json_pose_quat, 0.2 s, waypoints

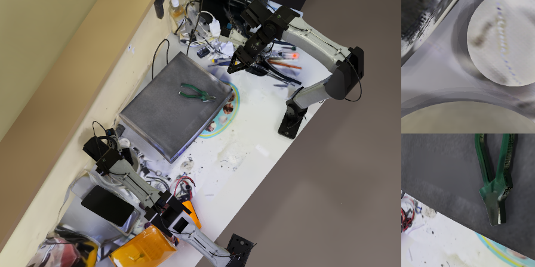R 277 -276 239, 41 60 -68, 5 -76 -65, 42. L 528 139 37, 20 -23 -95, -75 -67 1, 34. Camera 142 246 1198, 13 -27 -96, -90 -43 -1
{"right": {"position": [0.277, -0.276, 0.239], "rotation": [0.341, -0.916, 0.050, -0.204], "gripper": 0.042}, "left": {"position": [0.528, 0.139, 0.037], "rotation": [0.067, 0.902, -0.403, 0.139], "gripper": 0.034}}

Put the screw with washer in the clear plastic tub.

{"right": {"position": [0.277, -0.276, 0.238], "rotation": [0.340, -0.917, 0.050, -0.204]}, "left": {"position": [0.511, 0.153, 0.087], "rotation": [0.068, 0.904, -0.401, 0.133], "gripper": 0.035}}
